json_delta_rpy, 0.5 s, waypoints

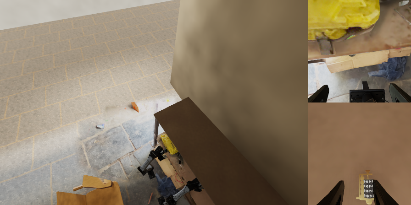R 443 -233 326, 59 -39 -70, -55 -83 0, 44. L 190 263 367, 49 -1 -87, -1 -100 0, 92. Camera -125 -211 2218, 24 55 -80, 92 -40 0

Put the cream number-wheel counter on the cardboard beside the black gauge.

{"right": {"position": {"x": -5.0, "y": -7.6, "z": -10.5}, "rotation": {"roll": 0.0, "pitch": 1.8, "yaw": -1.0}, "grip": 0.13}}
